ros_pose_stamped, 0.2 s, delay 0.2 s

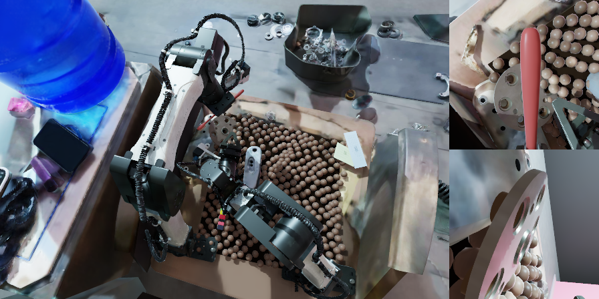R 349 119 42, 95 9 -29, 31 -17 94, 64. L 402 142 186, 17 -16 -97, -64 -77 1, 10. Camera 87 17 776, 30 15 -94, 19 -98 -10
right_pose: {position: {x: 0.3490, y: 0.1193, z: 0.0420}, orientation: {x: 0.600, y: 0.536, z: 0.477, w: 0.354}}
right_gripper: {position: 0.0643}
left_pose: {position: {x: 0.4017, y: 0.1415, z: 0.1859}, orientation: {x: 0.934, y: -0.337, z: 0.109, w: 0.044}}
left_gripper: {position: 0.0100}

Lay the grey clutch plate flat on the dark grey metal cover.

right_pose: {position: {x: 0.3500, y: 0.1243, z: 0.0391}, orientation: {x: 0.588, y: 0.558, z: 0.473, w: 0.345}}
right_gripper: {position: 0.0466}
left_gripper: {position: 0.0000}
